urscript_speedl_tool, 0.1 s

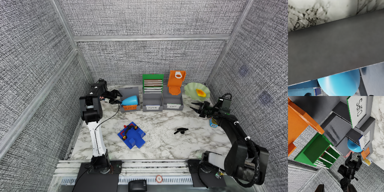R 320 656 483, -63 39 67, -32 66 -68, 25. L -206 765 635, 66 72 21, -3 -26 97, 59. Camera 856, -1 75 66, 100 2 0

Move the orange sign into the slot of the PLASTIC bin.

speedl(in_tool([0.004, -0.033, 0.033, 0.11, 0.34, -0.58]), a=5) # right
rq_move(187) # right
speedl(in_tool([0.008, -0.010, -0.098, 0.03, -0.01, -0.03]), a=5) # left
rq_move(92) # left
